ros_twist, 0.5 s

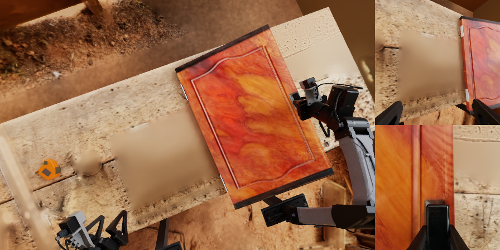R 452 -451 129, 46 -5 -89, 5 -99 9, 27. L 327 308 308, 52 -40 -75, 2 -88 47, 91. Camera 490 54 917, 2 -7 -100, -33 -94 6

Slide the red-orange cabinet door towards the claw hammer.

right_twist: {linear: {x: -0.017, y: 0.009, z: -0.071}, angular: {x: 0.09, y: 0.15, z: -0.06}}
right_gripper: {position: 0.000}
left_twist: {linear: {x: 0.000, y: 0.000, z: 0.000}, angular: {x: 0.00, y: 0.00, z: 0.00}}
left_gripper: {position: 0.092}
